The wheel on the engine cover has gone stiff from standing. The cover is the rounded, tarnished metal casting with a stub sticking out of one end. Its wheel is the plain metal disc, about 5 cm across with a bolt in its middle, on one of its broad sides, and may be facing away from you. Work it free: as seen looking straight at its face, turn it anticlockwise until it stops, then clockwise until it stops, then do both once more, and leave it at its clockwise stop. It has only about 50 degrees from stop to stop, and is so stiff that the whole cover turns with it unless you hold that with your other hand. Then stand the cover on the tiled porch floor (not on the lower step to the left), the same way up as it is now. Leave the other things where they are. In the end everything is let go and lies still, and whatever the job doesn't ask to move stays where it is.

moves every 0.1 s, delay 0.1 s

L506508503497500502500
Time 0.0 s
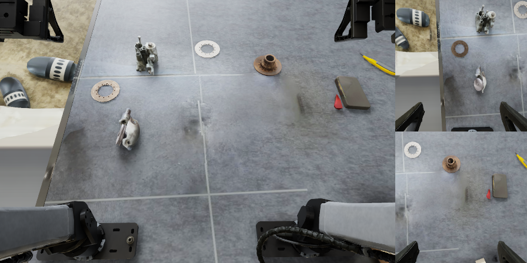C560 R570564329501588547600500498093 L432565331499589546600501499094

L512517507493499504500
L518528511489499507500
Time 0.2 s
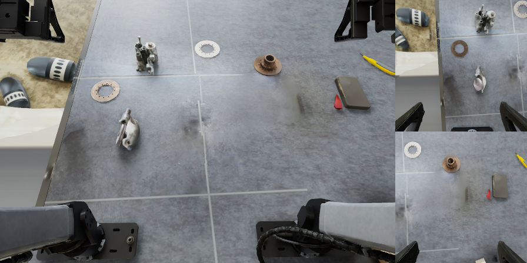C560 R570564329501588547600500498093 L434566331500590544600502497094

L518534514486496509500
L515535515486494510500
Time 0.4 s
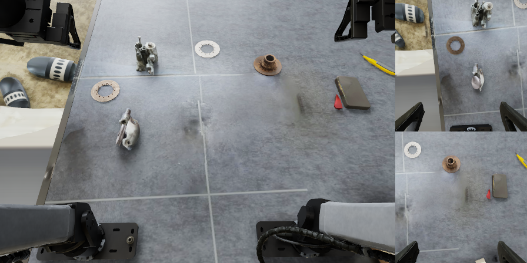C560 R570564329501588547600500498093 L439572333498593536600505494094

L513534515487493511495
L512535513487493512495
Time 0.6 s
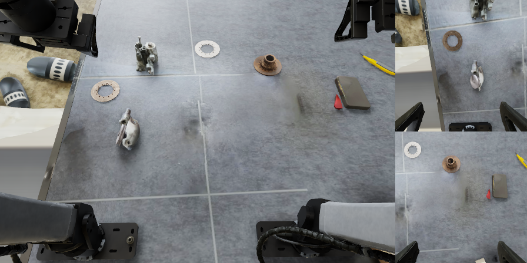C560 R570564329501588547600500498093 L443578336493596529599509494092

L512535512488493512500
L512536511487494512492
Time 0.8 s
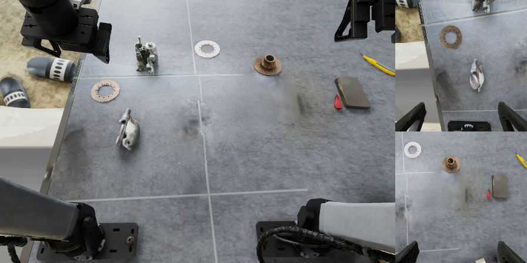C560 R570564329501588547600500498093 L446582338489597523599512494089

L511536510487494513492
L511536510487494513500
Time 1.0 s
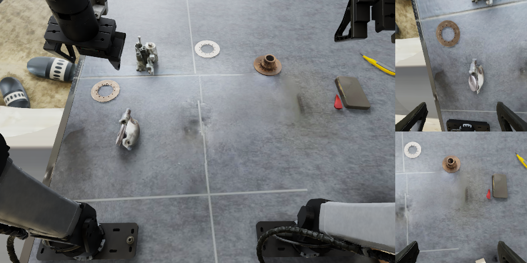C560 R570564329501588547600500498093 L450591340483598514598518493082

L510535509487494513492
L509533509487495513492
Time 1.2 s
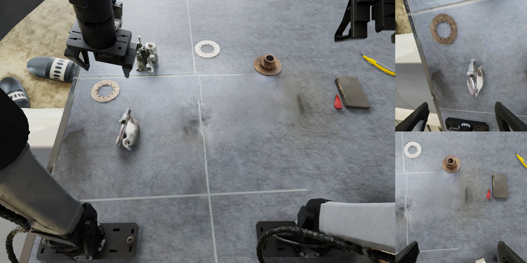C560 R570564329501588547600500498093 L453598342478597506597523493078

L507531508488495512500
L503530504488496512493
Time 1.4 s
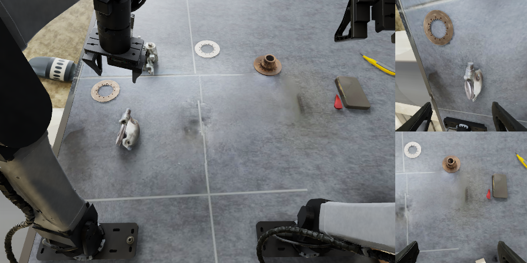C560 R570564329501588547600500498093 L456605344473596499596527492074

L499526500488496511493
L497521498490497511500
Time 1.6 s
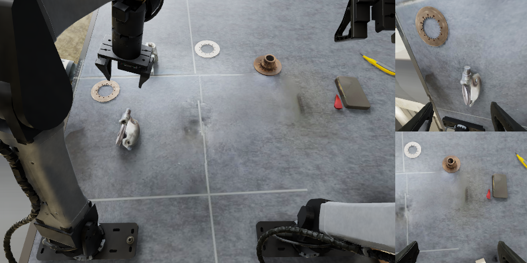C560 R570564329501588547600500498093 L457611345469595493595530492068

L496516497491498510500
L495508496493499508500
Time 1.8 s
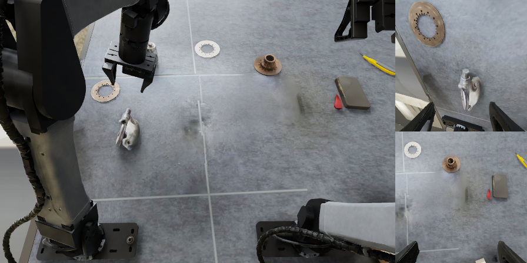C560 R570564329501588547600500498093 L457614346467594490594532492067

L494505495495499506500
L492504495496499506500
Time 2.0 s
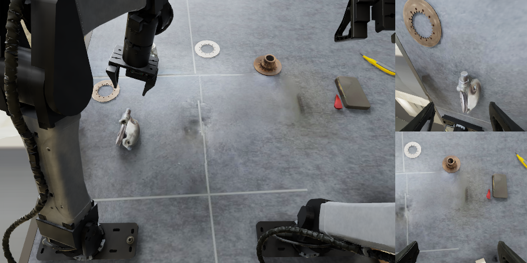C560 R570564329501588547600500498093 L457617346465593487594534491067

L492505494497499505500
L491508494496499505500
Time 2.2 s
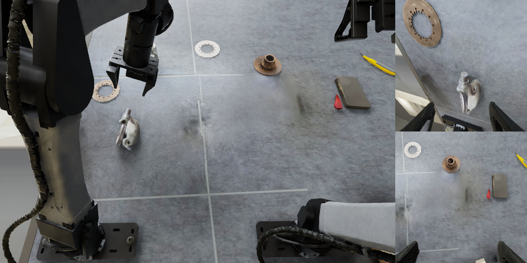C560 R570564329501588547600500498093 L457617346465593487594534491067

L491510494496499505500
L492510495496500505500
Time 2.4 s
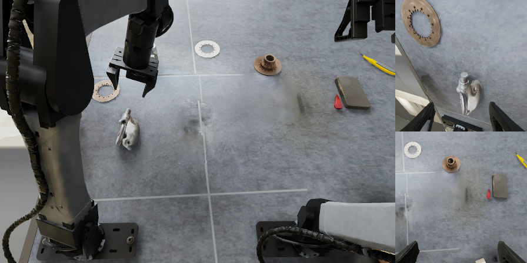C560 R570564329501588547600500498093 L457618345465593487593534491067

L492510494497500505500
L492508494497500505500
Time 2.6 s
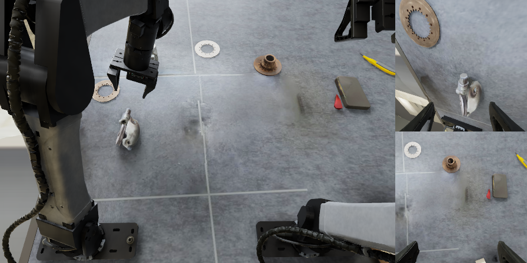C560 R570564329501588547600500498093 L457619345464593487593535491067

L493505495497500505500
L494502497497500504500
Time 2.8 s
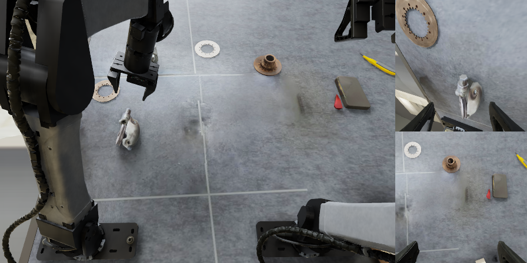C560 R570564329501588547600500498093 L457620345464592486593535491067

L494501496497500504500
L494501496497500504500
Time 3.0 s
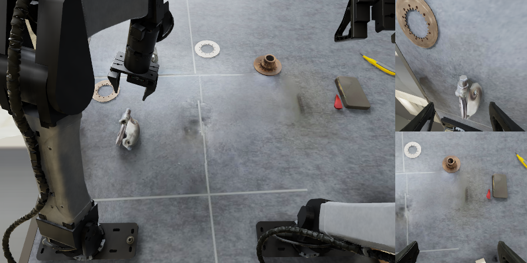C560 R570564329501588547600500498093 L457620345464592487593535491067

L494501496497500504500
L494501496497500504500
L494501496497500504500
L494500495497500504500
L495499495497499503500
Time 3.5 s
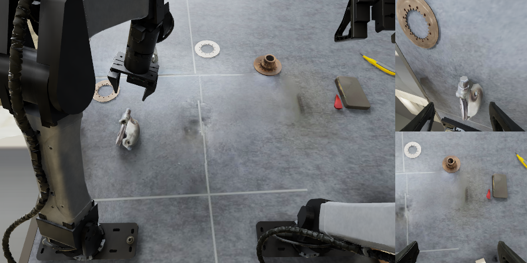C560 R570564329501588547600500498093 L456621345462592486593537490067

L496498496498499502500
L497498496
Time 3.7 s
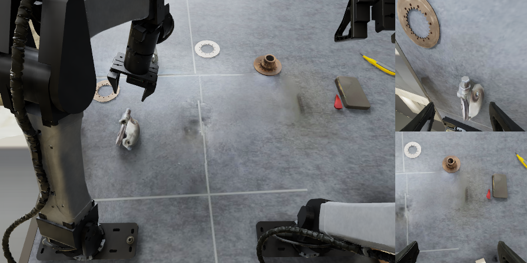C560 R570564329501588547600500498093 L456621345462591486592537490067

L498498497
L498498497
L498498497
L498498497
L498498497
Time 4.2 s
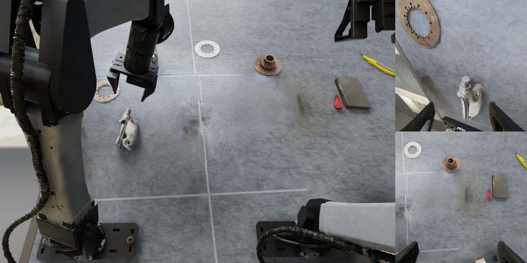C560 R570564329501588547600500498093 L456621345462591485592537491067

L498498497
L498499498
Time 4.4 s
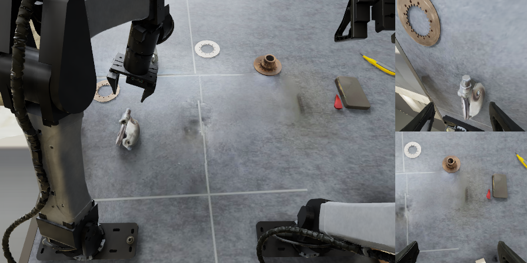C560 R570564329501588547600500498093 L455621344461591484592538490067

L499499500
hold
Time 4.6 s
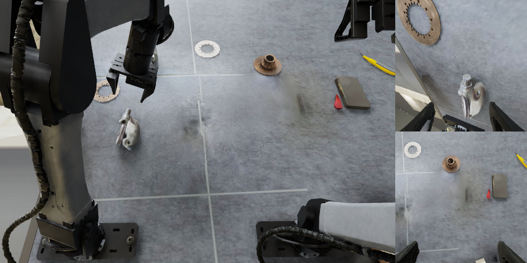C560 R570564329501588547600500498093 L455621344461591484592538490067

hold
L497509499500500500488
L495518497500500500488
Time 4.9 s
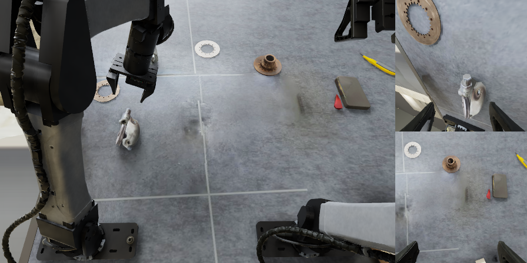C560 R570564329501588547600500498093 L455621344461591484592538490062

L495518497500500500493
L495520499501500500491
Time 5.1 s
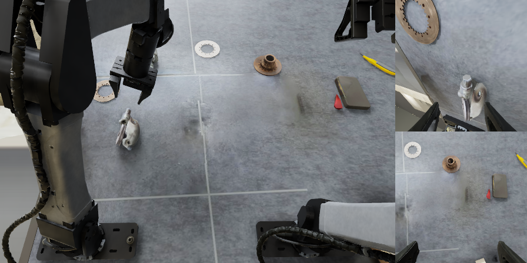C560 R570564329501588547600500498093 L454624342460590482592539490056

L496519503503500500491
L496521502502500500495
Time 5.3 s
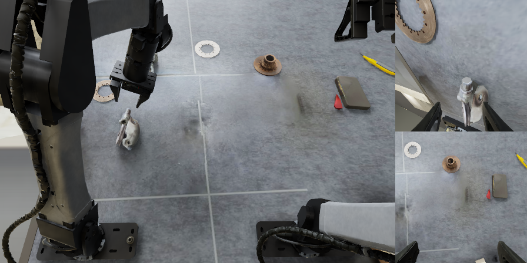C560 R570564329501588547600500498093 L454625342460590482592539490049

L497517503
L497515504502501499493
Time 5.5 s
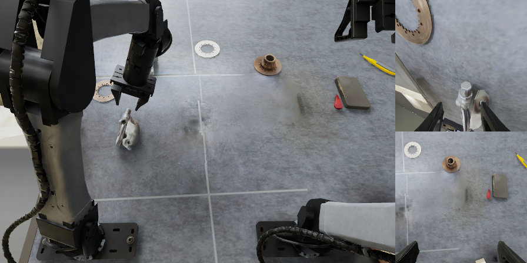C560 R570564329501588547600500498093 L453628341459590482591539490047

L497513503502501499493
L497513502
